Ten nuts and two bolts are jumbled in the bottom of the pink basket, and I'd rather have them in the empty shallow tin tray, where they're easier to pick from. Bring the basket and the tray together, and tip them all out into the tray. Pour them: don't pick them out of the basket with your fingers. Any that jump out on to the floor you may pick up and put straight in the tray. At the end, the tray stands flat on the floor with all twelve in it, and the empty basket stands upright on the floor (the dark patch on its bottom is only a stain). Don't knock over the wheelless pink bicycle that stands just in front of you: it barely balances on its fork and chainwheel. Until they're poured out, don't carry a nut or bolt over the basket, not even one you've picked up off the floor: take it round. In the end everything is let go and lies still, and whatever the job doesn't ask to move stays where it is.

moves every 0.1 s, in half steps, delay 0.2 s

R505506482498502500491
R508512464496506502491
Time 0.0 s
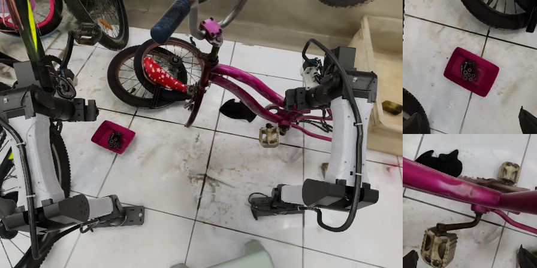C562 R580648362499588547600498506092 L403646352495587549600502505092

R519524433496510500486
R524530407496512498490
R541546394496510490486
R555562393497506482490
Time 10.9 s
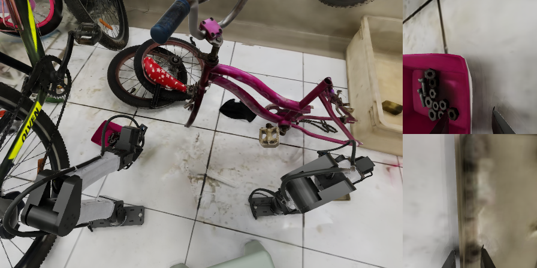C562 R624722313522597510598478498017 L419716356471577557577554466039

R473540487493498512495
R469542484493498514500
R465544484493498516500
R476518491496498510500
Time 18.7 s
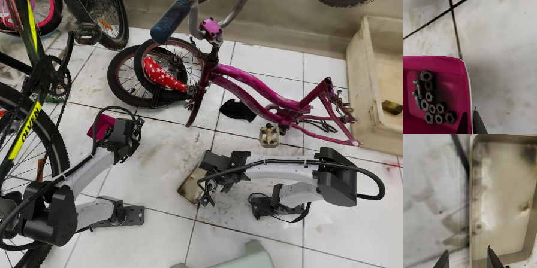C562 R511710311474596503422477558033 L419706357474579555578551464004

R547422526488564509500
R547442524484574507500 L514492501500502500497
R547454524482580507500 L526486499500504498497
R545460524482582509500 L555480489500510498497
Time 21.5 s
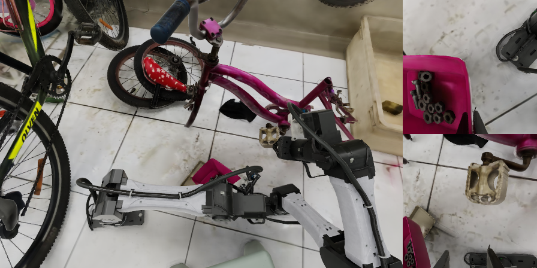C562 R561658327482586548598521498033 L527685293525590534571507430004

R512514509494508496500 L511534477480478497497
R510514508494508494500 L503530484488486501497
R510514508494506494500 L502530490494492504497
R510514508494506494500 L500528492498496506497
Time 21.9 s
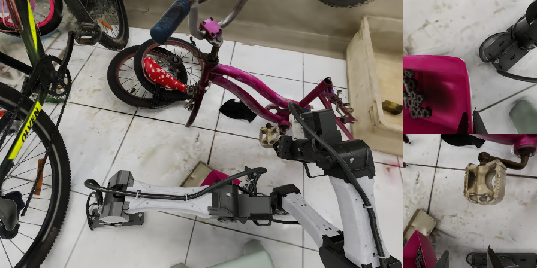C562 R561658327483586548597522494033 L531686289528592527579493440004

R510514508494506496500 L500528494498498506497
R508514508494506496500 L502528494498498506497
R508514508494504496500 L500528494498500506497
R508514508494504496500 L500528494500500506497
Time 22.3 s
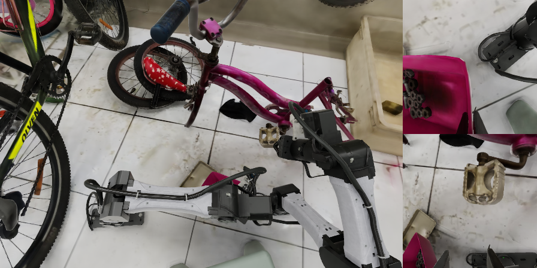C562 R562658327484586548597522494033 L531686289528592526581492441004

R508514508494504496500 L500528496500500506497
R508514508494504494500 L498528496500498506497
R508514508494504494500 L498528496500498508497
R508514508494504496500 L498528496500498508497
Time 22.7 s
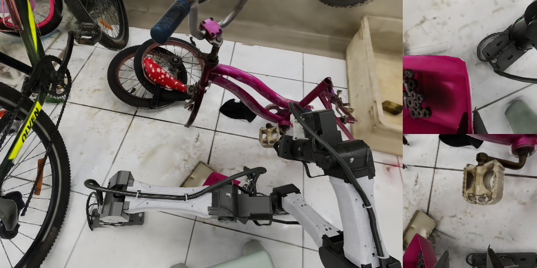C562 R562658327484586549597522493033 L531686289529592525580491441004

R508514508494504496500 L498528496500500508497
R506514506494504496500 L498530496500500508497
R506514508494504494500 L496530496500500508497
R506514508494504494500 L490524502498498504497
R508514508494504496500 L484518505494498500497
R508514508494504496500 L471512513486498491497
R506514508494502496500 L457500516481498483497
R506514508494502494500 L449484528475498473497
R508514508494502494500 L443480527472500467497
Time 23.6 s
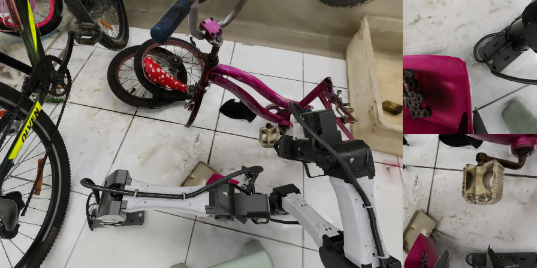C562 R562658327484586549597522493033 L531687289534591522580484442004

R508514508494504494500 L435488527468502466497
R506514508494504496500 L433498523465504468497
R506514508494504496500 L431508517463506468497
R508514508494504496500 L431512513464510466497
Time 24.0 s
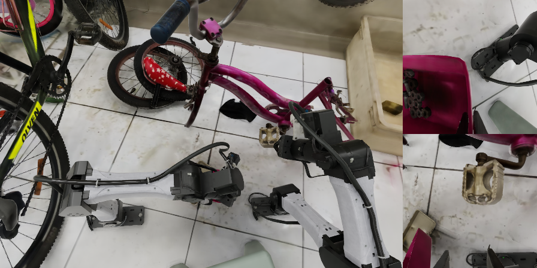C562 R562658327484586549597522493033 L524679297555582513575457450004

R508514508494504496500 L436516505463512468497
R506514506494502496500 L442516499465514470497
R506514508494502494500 L452520492467516474497
R506514508494502494500 L459522488469516476497
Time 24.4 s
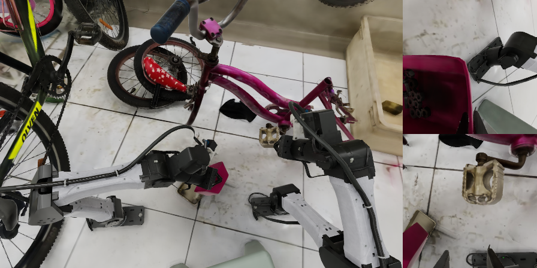C562 R562658327484586549597522493033 L515676305573568505564435459004

R508514508494504494500 L465522484473516479497
R508514508494504496500 L465522482473516481497
R508514508494504496500 L467520484475514481497
R506514508494502496500 L467520484475514481497
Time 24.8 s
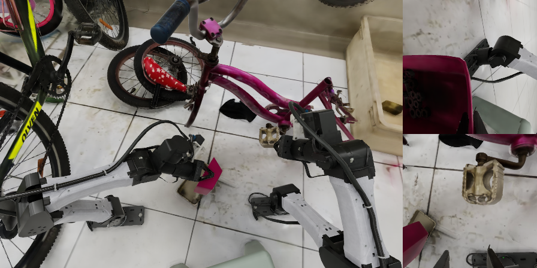C562 R562658327484586549597522493033 L509676309582558498554423465004

R506514506494502496500 L467520484473512481497
R506514508494502494500 L467520484473512483497
R508514508494502494500 L467518484471514483497
R508514508494504494500 L467518484471514481497
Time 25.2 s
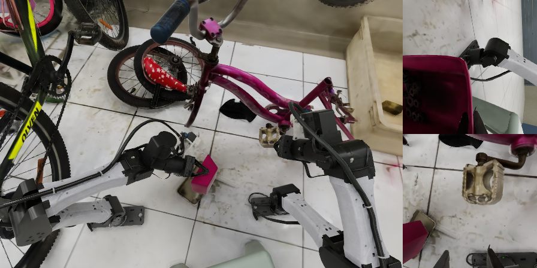C562 R562658327484586549597522493033 L504676312589546494542414471004

R506514508494504496500 L467518482473514481497
R506514508494504496500 L465520480471514481497
R508514508494504496500 L465526482469514482497
R508514508494504496500 L465534484465514484497
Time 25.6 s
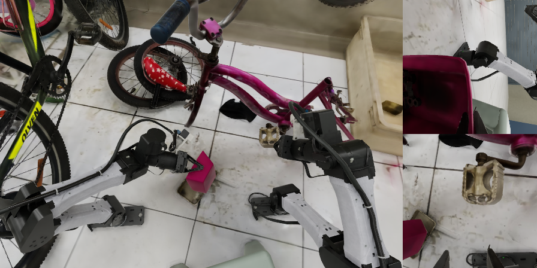C562 R562658327484586549597522493033 L500675315594534491531408477004

R506514506494502496500 L465540484463516484497
R506514508494502494500 L463550484459516486497
R506514508494502494500 L467542480463516488497
R508514508494504494500 L473528475466516490497
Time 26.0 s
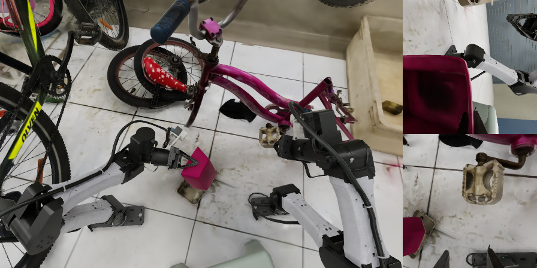C562 R562658327484586549597522493033 L495674319597519489517403481004

R508514508494504496500 L483524471472516497497
R508514508494504496500 L487532471474514503497
R506514506494502496500 L489540473478510507497
R506514508494502494500 L489538475482508507497
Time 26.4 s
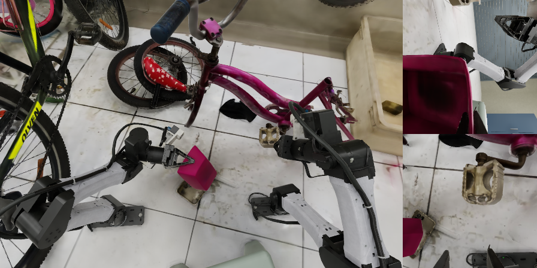C562 R562658327484586549597522493033 L493673320598510485508401486004

R506514508494502494500 L489538477482508507497
R508514508494504494500 L489538477484508507497
R508514508494504496500 L491538478484508507497
R508514508494504496500 L491536480484506505497
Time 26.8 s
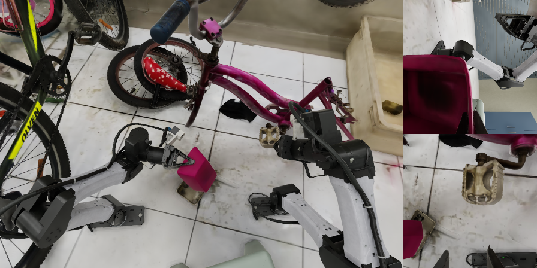C562 R562658327484586549597522493033 L493674319598510484508401488004

R506514506494502496500 L491536480484506505497
R506514508494502494500 L491536480484506505497
R506514508494502494500 L491538480484508507497
R508514508494504494500 L491538480486508507497
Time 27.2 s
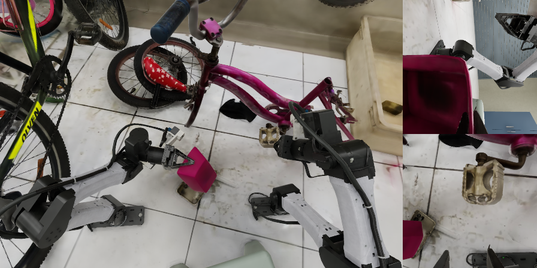C562 R562658327484586549597522493033 L493673319598510484508401488004

R508514508494504496500 L491536480486508507497
R508514508494504496500 L491534482488506505497
R506514508494502496500 L491532482488506505497
R506514508494502494500 L491532482488506505497
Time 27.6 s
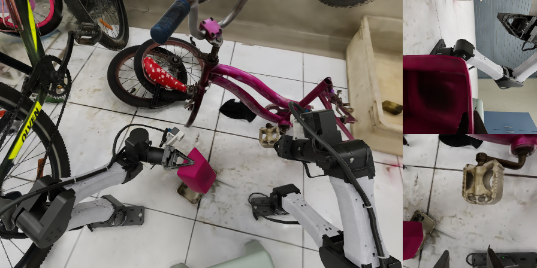C562 R562658327484586549597522493033 L492674319598510483509401490004

R508514508494502494500 L491532482488506505497
R508514508494504494500 L491532482488506505497
R506514508494504496500 L491532482488506505497
R506514508494504496500 L491532482488506505497
R508514508494504496500 L491532482488506505497
R508514508494504496500 L493528484490506504497
R506514506494502496500 L496520490492506504497
R506514506494502494500 L498512494494504502497
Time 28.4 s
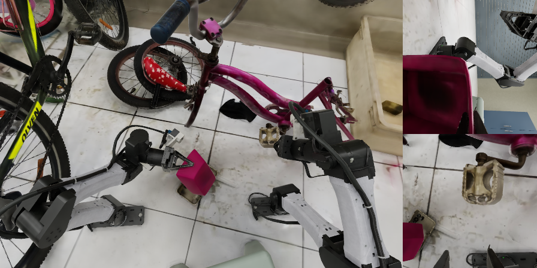C562 R562658327484586549597522493033 L492676318598511482509401492004

R506514508494502494500 L498506496
R508514508494504494500 L498506498
R508514508494504496500 L498506498
R508514508494504496500 L500506498
